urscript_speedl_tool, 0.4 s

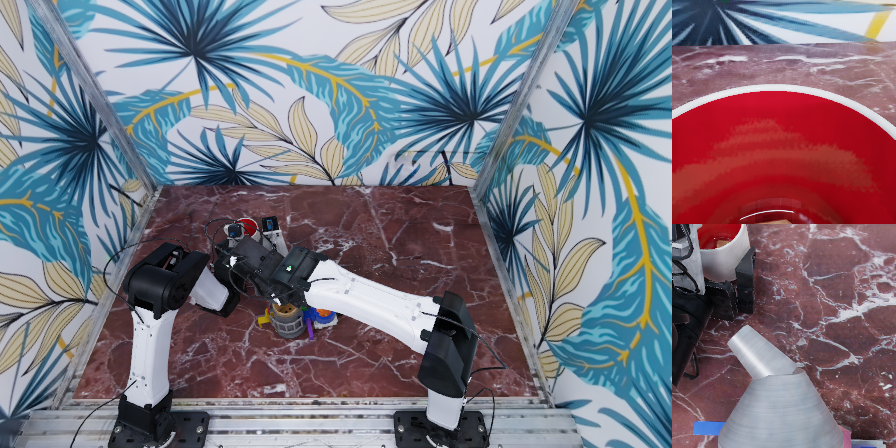R -117 651 390, -16 75 65, 97 0 24, 16. L -262 844 604, -1 22 97, 100 -1 1, 94. Camera 883, 1 78 62, 100 -1 0

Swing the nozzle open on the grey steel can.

speedl(in_tool([0.045, 0.000, 0.053, 0.00, 0.00, 0.00]), a=5) # right
rq_move(224) # right
speedl(in_tool([0.000, 0.000, 0.000, 0.00, 0.00, 0.00]), a=5) # left
rq_move(0) # left
